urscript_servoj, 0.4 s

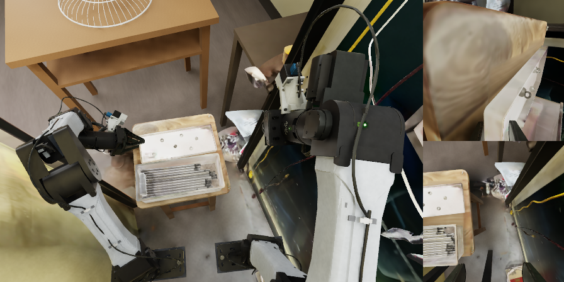R joints -12 76 98 -83 -7 -12, 273 -189 307, 49 2 -87, 2 -100 -1, 50. L joints 26 137 95 -74 53 30, 383 184 22, 12 -84 -54, 10 -53 84, 23. Camera 62 -5 732, 40 -8 -91, -9 -99 4
servoj([-0.2174, 1.3219, 1.7023, -1.4549, -0.1245, -0.2024]) # right
rq_move(117) # right
servoj([0.4485, 2.3883, 1.6608, -1.2917, 0.9330, 0.5165]) # left
rq_move(191) # left

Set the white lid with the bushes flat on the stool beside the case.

rq_move(118) # right
servoj([0.4435, 2.3956, 1.6772, -1.2936, 0.9419, 0.5156]) # left
rq_move(193) # left
